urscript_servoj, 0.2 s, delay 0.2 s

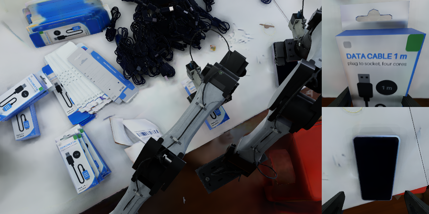R joints -60 114 86 -64 0 -34, 183 -526 66, -1 2 -100, -44 -90 -2, 92. L joints -66 145 136 -82 0 -66, 195 -231 57, -1 2 -100, 0 -100 -2, 63. Camera 75 -6 1078, 17 -10 -98, -49 -87 0
servoj([-1.0480, 1.9850, 1.5058, -1.1152, -0.0061, -0.5986]) # right
rq_move(0) # right
servoj([-1.1564, 2.5243, 2.3709, -1.4337, 0.0011, -1.1583]) # left
rq_move(82) # left

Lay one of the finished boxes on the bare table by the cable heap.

servoj([-1.1578, 2.5162, 2.2252, -1.2902, 0.0016, -1.1573]) # left
rq_move(91) # left
